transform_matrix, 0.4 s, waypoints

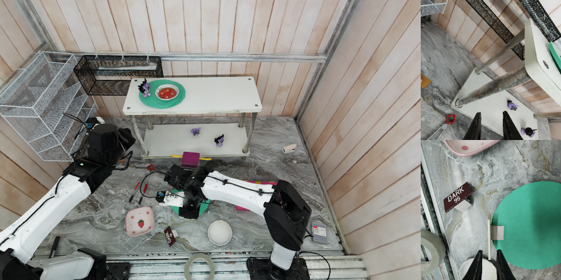R 180 10 107, 0 22 -97, 99 -14 -3, 17. L 394 225 293, 92 3 -40, 30 -72 62, 23. Camera -118 -57 882, 63 -2 -78, -2 -100 1
right matrix: 0.142 0.990 0.004 0.180 0.965 -0.139 0.222 0.010 0.220 -0.028 -0.975 0.107; gripper: 0.017
left matrix: 0.273 0.295 0.915 0.394 0.691 -0.723 0.027 0.225 0.670 0.625 -0.402 0.293; gripper: 0.023

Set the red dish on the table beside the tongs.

right matrix: 0.142 0.990 0.003 0.180 0.965 -0.140 0.222 0.010 0.221 -0.028 -0.975 0.107
left matrix: 0.256 0.396 0.882 0.403 0.863 -0.505 -0.024 0.177 0.436 0.767 -0.471 0.351
